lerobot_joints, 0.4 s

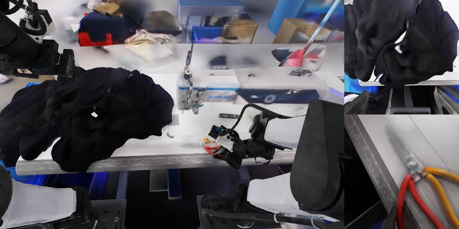R joints -24 76 22 -32 -35 -82, 189 -196 13, 29 51 -81, 86 -50 -1, 10. L joints 11 78 98 -84 5 12, 278 262 310, 45 1 -89, -1 -100 -1, 92. Camera -80 -9 565, 64 -5 -76, -5 -100 2
{"right_j1.pos": -23.7, "right_j2.pos": 76.4, "right_j3.pos": 22.2, "right_j4.pos": -32.1, "right_j5.pos": -35.5, "right_j6.pos": -81.7, "right_grip.pos": 11, "left_j1.pos": 11.4, "left_j2.pos": 77.8, "left_j3.pos": 97.6, "left_j4.pos": -83.9, "left_j5.pos": 5.3, "left_j6.pos": 11.6, "left_grip.pos": 100}

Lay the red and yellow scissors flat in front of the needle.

{"right_j1.pos": -22.9, "right_j2.pos": 78.0, "right_j3.pos": 23.9, "right_j4.pos": -31.9, "right_j5.pos": -33.9, "right_j6.pos": -81.4, "right_grip.pos": 0, "left_j1.pos": 11.4, "left_j2.pos": 77.8, "left_j3.pos": 97.6, "left_j4.pos": -83.9, "left_j5.pos": 5.3, "left_j6.pos": 11.6, "left_grip.pos": 100}
